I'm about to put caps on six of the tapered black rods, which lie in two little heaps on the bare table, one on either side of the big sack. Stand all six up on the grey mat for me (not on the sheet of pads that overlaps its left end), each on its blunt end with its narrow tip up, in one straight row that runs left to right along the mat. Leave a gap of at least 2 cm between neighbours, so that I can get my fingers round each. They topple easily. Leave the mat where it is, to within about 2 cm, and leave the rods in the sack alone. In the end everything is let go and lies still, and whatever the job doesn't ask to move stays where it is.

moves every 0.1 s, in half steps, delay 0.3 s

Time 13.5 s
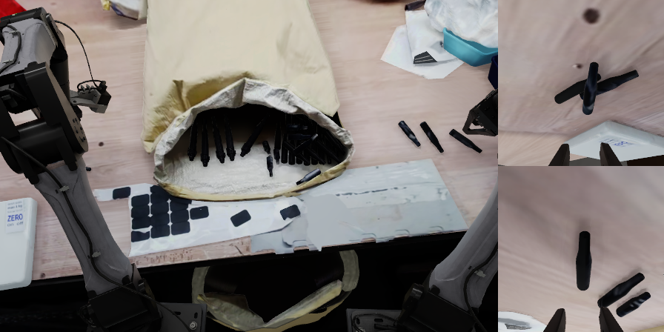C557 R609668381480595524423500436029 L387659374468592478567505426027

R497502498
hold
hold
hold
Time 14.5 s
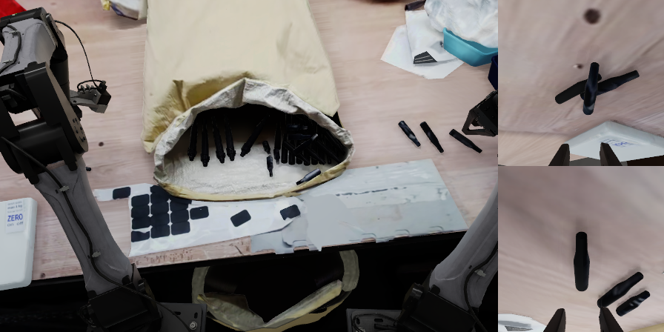C557 R608669381479595524422498437029 L387659375468592478567505426027

R496534509
R496532509
R496530509
R496530507
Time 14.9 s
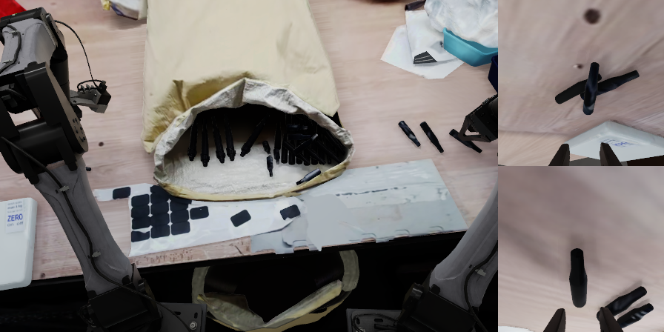C557 R608673380478595523422497438029 L387659375468592478567505426027

R495530508
R496528507
R496526507
R494522506
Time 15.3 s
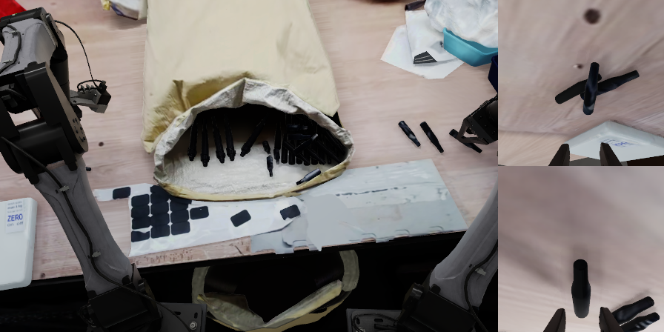C557 R608676381479595524422498438029 L387659375468592478567505426027

R494518506
R494516506
R494514506
R494514506
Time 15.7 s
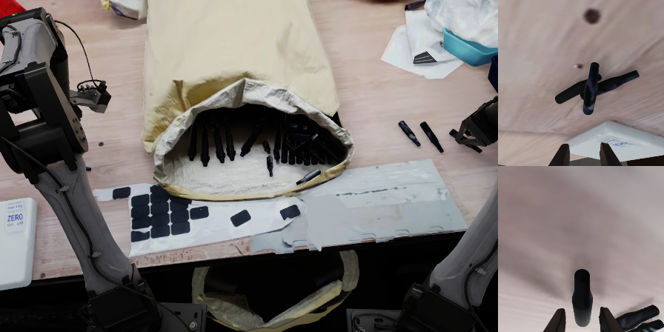C557 R608677381479595524422498438029 L387659375468592478567505426027

R495512504
R499508502
R502504501
hold
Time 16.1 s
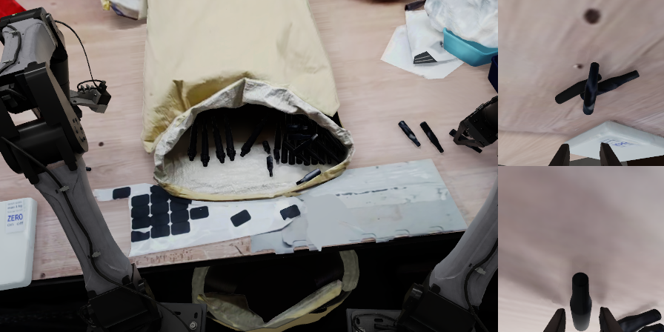C557 R607679381479595524422499437029 L387659375468592478567505426027

hold
hold
hold
R499500497499500502477 L498500496493504503500
